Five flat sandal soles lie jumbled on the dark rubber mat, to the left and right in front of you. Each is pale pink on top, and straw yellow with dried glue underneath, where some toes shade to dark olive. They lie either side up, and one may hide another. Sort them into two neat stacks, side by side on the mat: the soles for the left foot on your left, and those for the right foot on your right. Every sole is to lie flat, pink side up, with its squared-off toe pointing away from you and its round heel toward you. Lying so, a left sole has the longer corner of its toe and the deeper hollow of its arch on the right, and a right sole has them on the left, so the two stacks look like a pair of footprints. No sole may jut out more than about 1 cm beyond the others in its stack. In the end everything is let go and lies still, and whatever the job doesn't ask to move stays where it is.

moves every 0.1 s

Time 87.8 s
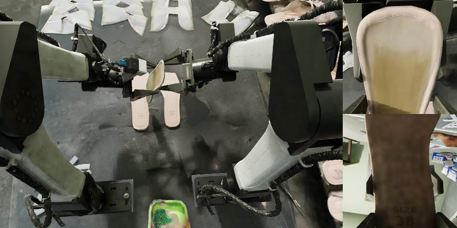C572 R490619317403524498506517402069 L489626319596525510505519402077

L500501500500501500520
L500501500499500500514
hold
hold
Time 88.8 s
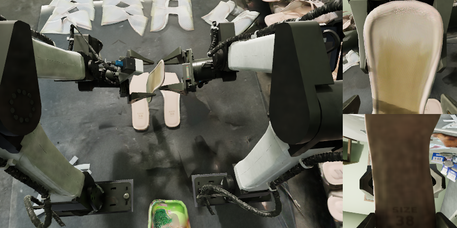C572 R490619317403525498507518402069 L486626320596526513508520402093

R504506499511495488490 L466497494494490502500
R498507498519490480490 L462506493488490506500
R492506498525486474490 L460516491482489510500
R488508494529482470490 L456527492476489514500
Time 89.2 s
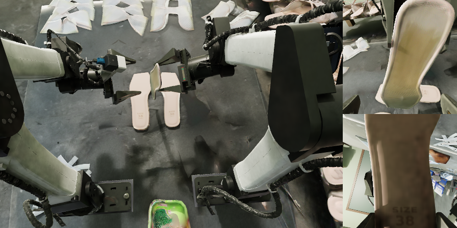C572 R487620316409540494520532407069 L473627321592532523519514403093

R489511494530481468490 L454535491470489516500
R492519496530482467490 L453543489466489517500
R494525499531483466490 L452550486462488517500
R495532501532483465490 L452552482459487517500
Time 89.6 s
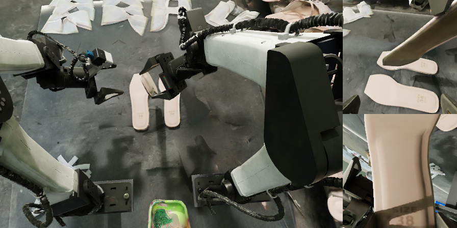C572 R481625311426566491549545425069 L457635323581553525531497405093

R496536505533483466490 L452551482458486517500
R497542508534483466490 L457545482461487515500
R497547512536482467490 L462542480464488513500
R497556513537482466490 L473534479469490509500
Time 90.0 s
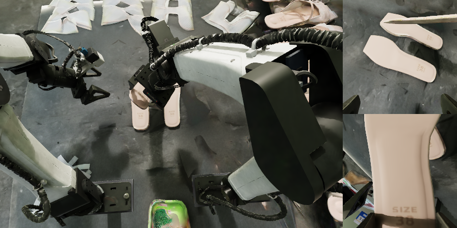C572 R475635307449586499575544451069 L443646323568571518544480413093

R498563515537483466490 L481527479474492506500
R499570517537484466490 L491519479480494503500
R499569519538484466490 L496514481484496501500
R497566522539484468490 L499512482486497499500
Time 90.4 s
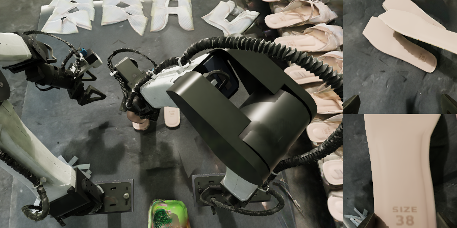C572 R471656303475596515594528481069 L439649322563577513549474417093

R495562524540483469490 L500511483488497498500
R498555525536487474490 L501510484489497498500
R501548526532490478490 L501510484489497498500
R500530529526495487490 L502509486490498498500
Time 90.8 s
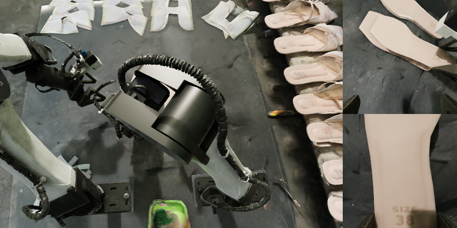C572 R471676301494594533600506502069 L439651320563577510550469419093

R498516530521498493490 L502506490493499498500
R498504528517500496490 L502502494497500499500
R498500524514500497490
R501501520511500496490
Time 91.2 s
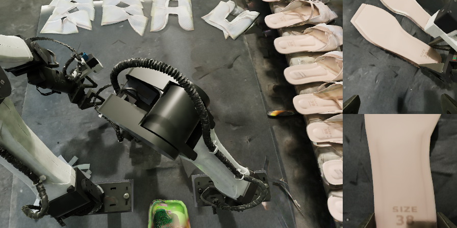C572 R469678304494591541600505504069 L440652318564577506551464421093

R503502517510500495490
R504503516509500494490
R504502516509500495490
R505501513508501495490
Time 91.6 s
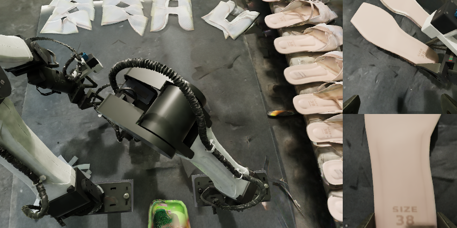C572 R469679306495590544600503505069 L440652318564577506551464421093

R505499510507501496490
R504499508505501497490
R502499505503501498490
R501499502
